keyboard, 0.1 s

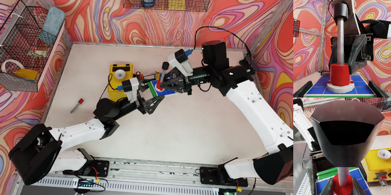R 55 508 336, -96 26 -5, -1 17 99, 25. L 36 536 328, 87 -35 35, 33 -12 -94, 78. Camera 853, 0 88 48, 100 0 0

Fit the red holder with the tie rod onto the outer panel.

R> e3 l1 x25 L> q3 x42
